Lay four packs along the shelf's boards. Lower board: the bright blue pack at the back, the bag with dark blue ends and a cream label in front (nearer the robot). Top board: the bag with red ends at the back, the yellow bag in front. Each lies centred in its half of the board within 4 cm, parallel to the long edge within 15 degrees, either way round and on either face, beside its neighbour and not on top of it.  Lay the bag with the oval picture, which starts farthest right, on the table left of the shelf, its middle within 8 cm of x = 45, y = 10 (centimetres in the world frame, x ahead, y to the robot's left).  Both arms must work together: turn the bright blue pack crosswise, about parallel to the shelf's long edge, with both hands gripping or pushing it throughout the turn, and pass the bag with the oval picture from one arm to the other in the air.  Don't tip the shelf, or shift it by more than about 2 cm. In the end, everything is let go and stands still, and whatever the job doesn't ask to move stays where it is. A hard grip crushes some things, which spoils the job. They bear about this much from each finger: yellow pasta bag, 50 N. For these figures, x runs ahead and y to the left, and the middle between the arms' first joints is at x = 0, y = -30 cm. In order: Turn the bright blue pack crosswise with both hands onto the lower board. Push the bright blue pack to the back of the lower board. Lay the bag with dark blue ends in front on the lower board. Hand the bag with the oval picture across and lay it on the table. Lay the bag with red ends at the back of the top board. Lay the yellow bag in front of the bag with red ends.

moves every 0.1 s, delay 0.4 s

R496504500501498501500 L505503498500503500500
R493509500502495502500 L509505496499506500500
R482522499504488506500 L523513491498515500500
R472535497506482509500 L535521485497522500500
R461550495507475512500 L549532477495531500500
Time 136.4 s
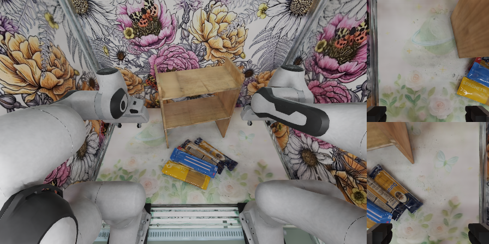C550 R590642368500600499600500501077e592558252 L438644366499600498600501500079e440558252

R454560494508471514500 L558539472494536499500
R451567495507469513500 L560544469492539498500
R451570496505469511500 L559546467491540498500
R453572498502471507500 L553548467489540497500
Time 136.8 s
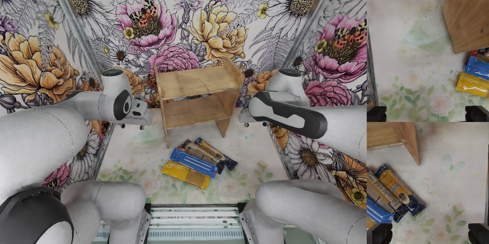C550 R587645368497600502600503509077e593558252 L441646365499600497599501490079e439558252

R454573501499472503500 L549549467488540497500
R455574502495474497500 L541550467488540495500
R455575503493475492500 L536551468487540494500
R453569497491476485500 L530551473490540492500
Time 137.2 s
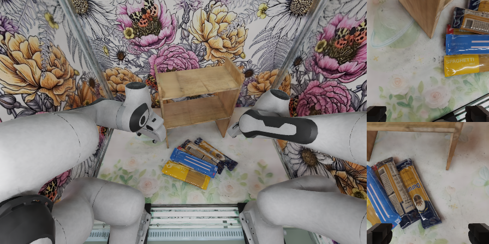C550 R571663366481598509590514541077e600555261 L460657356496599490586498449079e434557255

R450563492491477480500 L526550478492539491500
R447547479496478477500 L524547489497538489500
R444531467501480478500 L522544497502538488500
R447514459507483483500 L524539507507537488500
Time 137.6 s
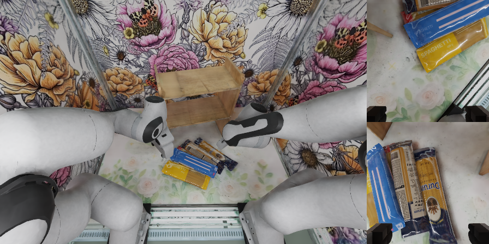C550 R558681364479598502577515563077e596551285 L472669346494598482558488419079e433554265

R453502455512485487500 L525535513511536488500
R464495461513487491500 L528531518515535489500
R473493465512490494500 L530529521517534491500
R484492474508493497500 L529526521518531492500
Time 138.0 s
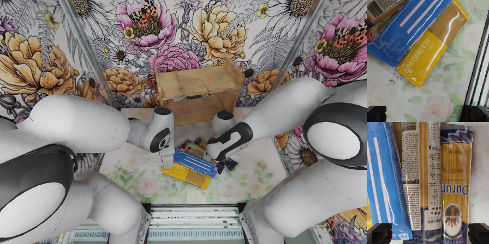C550 R543694357503600495562502578077e582553300 L479681344497599483519484403079e436552277

R492491481506495498500 L528524521518529494500
R500492488504497498500 L523522518515524496500
R504493493503499498500 L519519516512521497500
R505495494503500498500 L515515513509515498500
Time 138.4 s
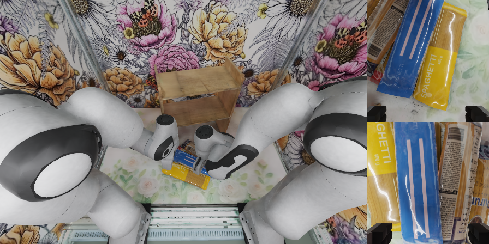C550 R530694346512599508550487585077e578553298 L488688351505600501483502402079e443551288

R505496495 L512512510506511499500
R505496494 L508509506503507499500
R505496494 L504507505501504500500
R504496495 L501506504
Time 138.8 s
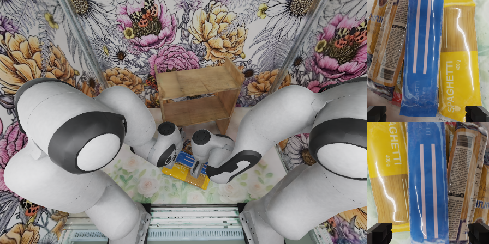C550 R528693344513599511547484587077e578553297 L494692356512598515462518409079e450553297

R504496495 L500505503
R504496495 L501505502
R504496495 L501505501
R504496495 L501505501
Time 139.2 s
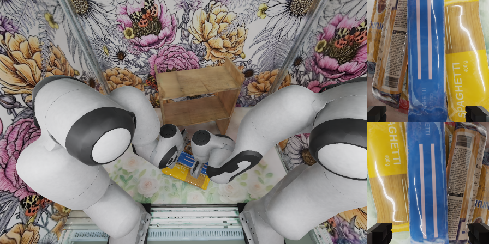C550 R528693344513598512547483586077e579553297 L497694358515597518455523414079e454554302

R504496495 L501505501
R503496496 L501505501
R502497497 L501505501
R501499498 L501505501
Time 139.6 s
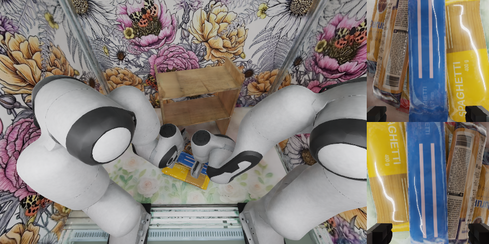C550 R528693344513598512547483586077e579553296 L497694358515597519455523414079e453554302

L501505501
L501505502
L501504501
L501502501
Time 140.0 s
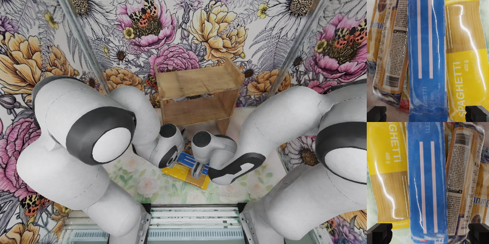C550 R529692343514598513547481586077e580552295 L497694358515597518455523414079e454554302

hold
hold
hold
hold
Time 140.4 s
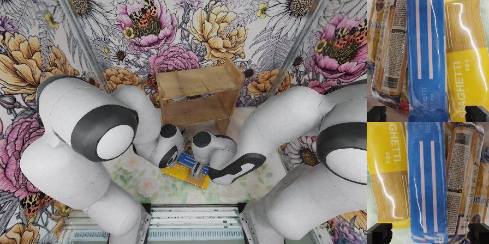C550 R529692342514598514547481586077e580552295 L497695358515597518454523414079e454555303

hold
R501505502 L500505501
R501510503 L501510503499500500500
R503520505 L502520505497500501500
R504531507498500501500 L504529508496499502500
R504538508497500501500 L505533509496499502500
R503543509496500501500 L506534509497499502500
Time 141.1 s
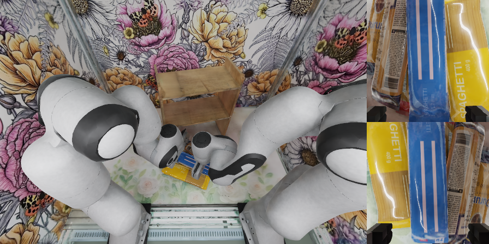C550 R529692342514598514547481586077e580552295 L497695359515597518453523415079e455555304

R501536509496501501500 L505526506
R498533510496501501500 L505522505
R496529511497501501500 L504518504
R496524510497501501500 L503512503
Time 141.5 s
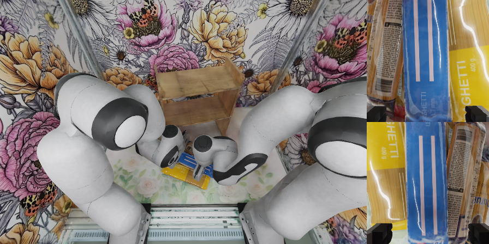C550 R530696342514597517546478586077e578553298 L498701360513598515454520414079e458558311

R497524509497501501500 L503511503
R497523508497501501500 L502510502
R497522508 L502509502
R497522508 L502509502
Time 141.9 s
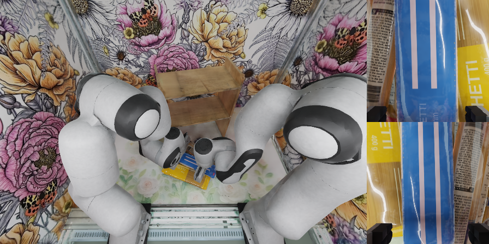C550 R532703343515598516546479586077e573556305 L499708361513598514454518413079e463563319

R497522507 L502509502
R496520507 L502507502
R496520506 L502506502
R496519506 L502506502
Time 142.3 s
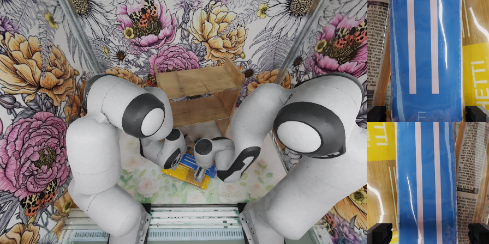C550 R532705344515598515546479586077e571557309 L499711362513598514454518413079e465565322

R495517506 L501504502
R495516506 L501504502
R495514505 L501504502
R495514505 L501504502
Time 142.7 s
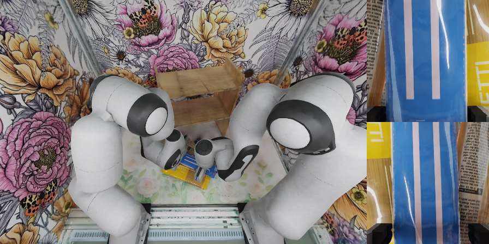C550 R532708344514598515546480586077e569559311 L499713362513598514454518413079e467567324

R496513505 L501504502
R496513505 L501504502
R496513505 L501503502
R496513505 L501503502
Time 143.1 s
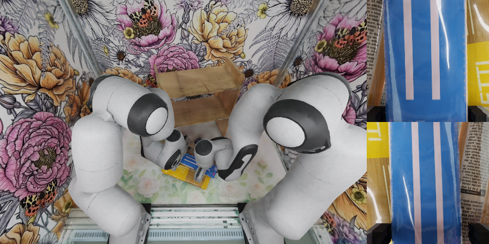C550 R532709344514598515547480586077e568559312 L499714362513598514454518413079e467567324

R496513505 L501503502
R496512504 L501503502
R498511503 L501503502
R499508502 L501503502
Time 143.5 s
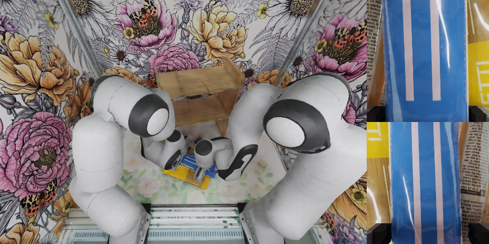C550 R532709344514598515546480586077e568559312 L499714362513598514453518413079e467567324

R500505501 L501503502
R500505501 L501503502
R500505501 L501503502
R500505501 L501503502
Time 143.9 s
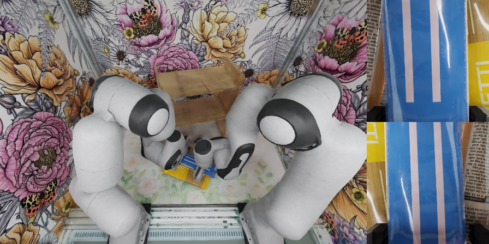C550 R531711345513598514547481586077e566561314 L499714362512598514453518413079e468567324

R500505501 L501503502
R500505501 L501503502
R500504501 L501503502
R500504501 L501503502
R500504501 L501503502
R500504501 L501503501
R500504501499499500460 L501503501500500500460
R500504501499499500460 L501503501500500500460
R502504500499499499460 L501503501500500500460
R502504500499499499460 L501502501500500500460
R502504500499499499460 L501502501500500500460
R502504500499499499460 L501502501
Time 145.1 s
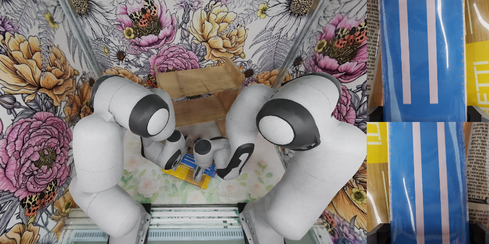C550 R531711345513598514547482586070e566561315 L499714362512598514453518413071e468567324

R502498500 L501496501
R502491500 L501490501
R502480500 L501478501
R502468500 L501467501
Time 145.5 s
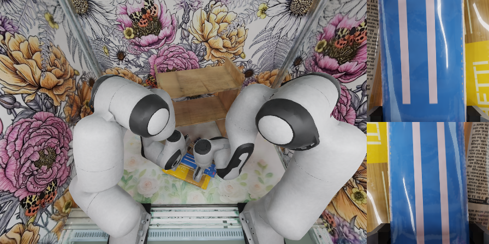C550 R531711346513598514547482586068e566561315 L499714362512598514453518413069e468567324

R503456500499496500490 L501454498499497500490
R506445500500493501490 L502443494499494500490
R510437499499486502490 L502434485498487500490
R513432497499479503490 L502429474497480500490
R514432495498473502490 L503429466497475500490
R515434494499471502490 L504431462497473499490
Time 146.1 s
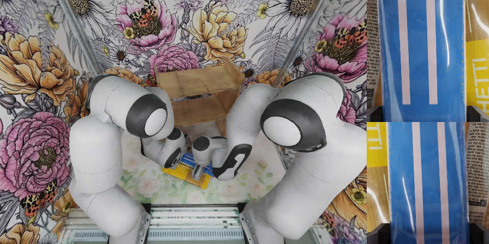C550 R530709346514598511547484587068e567560313 L499712363511599513453517413069e466566322

R513437496500471502490 L504435462498472498490
R510440497500471502490 L503438463499472498490
R506444499501470502490 L502441465500472498490
R504447500502470503490 L502443466502472499490
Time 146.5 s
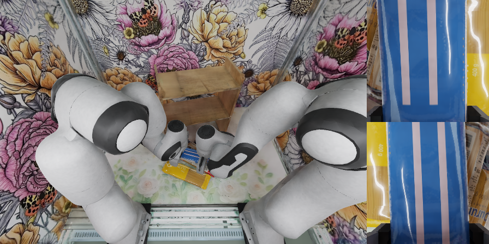C550 R532696350511599509535488593067e577554301 L498699362506599511466513407069e459557308

R502453501504473503490 L501449470504475499490
R499458501505475504490 L500453473505477500490
R498466499504481504490 L499462478505483500490
R498473498504485503490 L498469482505487499490
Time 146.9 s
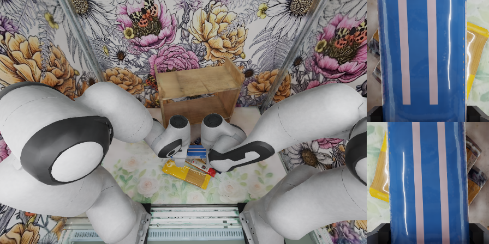C550 R536680353509599510505489599067e591551287 L500684355504599511496511401069e444552292

R498480495503490503490 L498476485504492499490
R498484494503493503490 L497481488504495499490
R498487494502495503490 L497484489503497499490
R498488493502495503490 L497484490503497499490
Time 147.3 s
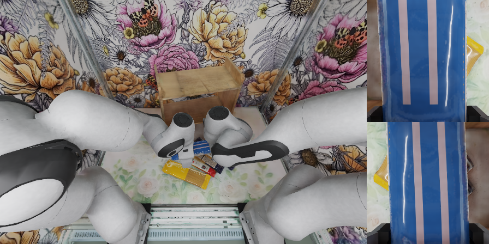C550 R537671356506599514485487598067e598551281 L502675350500599513516513402069e437551281

R498488493502496503490 L497485490503497499490
R498488493502496503490 L497485490503498499490
R498488493502496503490 L497485490503498499490
R498488493502496503490 L497485490503498499490
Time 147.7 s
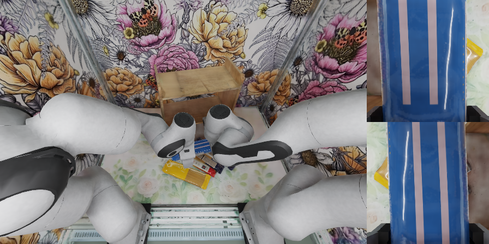C550 R536670357505599515481487597067e600552280 L502673349500599514520513403069e435551279

R498488493502496503490 L497485490503498499490
R498488493502496503490 L497485490503498499490
R498488493502496503490 L497485490503498499490
R498488493502496502490 L497485491503498499490
R499489494502497502490 L498486493503499498490
R501491496502498502490 L499488496502500498490
R502493498 L500490499502501498490
R503494500 L500492501502501497490
R503494500 L500492501502501497490
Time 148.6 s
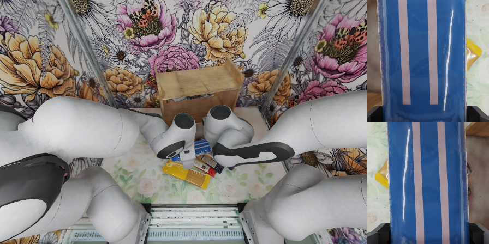C550 R536669356504599515479486597067e601552279 L501672348499599514522514404069e434552276

R503494500 L500492501502501497490
R503494500 L500492501502501497490
R502494500 L500492501502501497490
R502494500 L500492501502501497490
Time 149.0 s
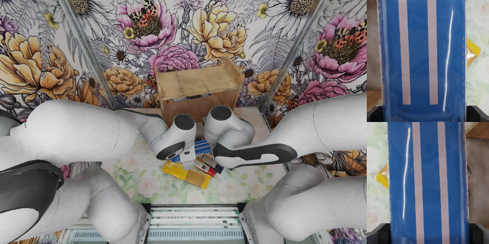C550 R535668355503599516478485596067e602552278 L501671347498599515523515404069e433552275

R503494500 L500493501502501497490
R503495500 L501493501501501497490
R504496500 L501495502
R504497500 L502496502
R504498501 L502497502
R504498501 L502497502
R504499501 L502497502
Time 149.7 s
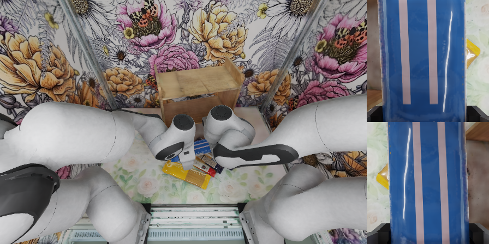C550 R535667355502599517478484596067e602552277 L501670346499599516523516404069e432552273

R504499501 L502497502
R504499501 L502497502
R504500501 L502498502
R504500501 L502498502
R504501500 L502499502
R504501500 L502499502
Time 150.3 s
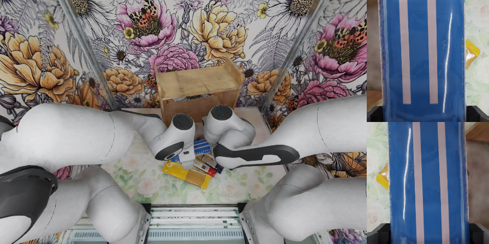C550 R535667355502599517478484596067e603552277 L501670346499599516523516404069e431552273

R504501500 L502499501
R504501500 L502499502
R504501500 L502499502
R504501501 L502499502
R504501501 L502499501
R504501501 L501499501
R504501500499500500514 L501500501
R503501500499500500511
R503501500499500500511
R503502500
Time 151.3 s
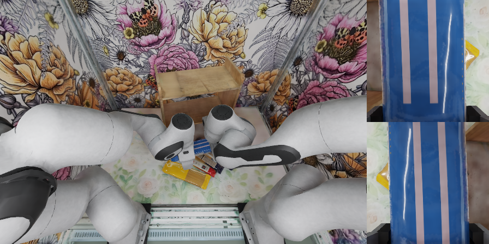C550 R535666355502598517478484596067e603552276 L501669347500599516523515404069e431552273

R503503499
R503504499
R503504499
R503498498
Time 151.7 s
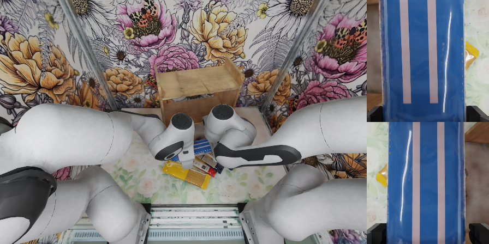C550 R535666355501598518476483596078e604552276 L501669347501599516521516403069e431552273

R503493497
R502479495
R503467492498503499500
R509458491497506501500
R514454491496508503500
R515461491496508504500
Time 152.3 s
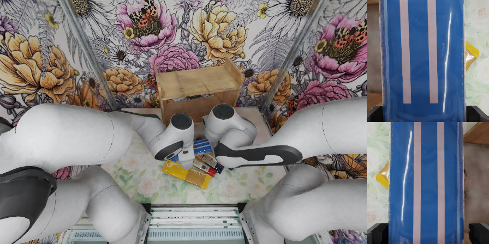C550 R535665355501598518476483595078e604553275 L501669347502599516521516404069e431552273

R526470494495511504500 L502498504502500502490
R535479497494515504500 L504497508503500502490
R542484500493517504500 L505496512504500503490
R548490502494519503500 L510492523508500504490
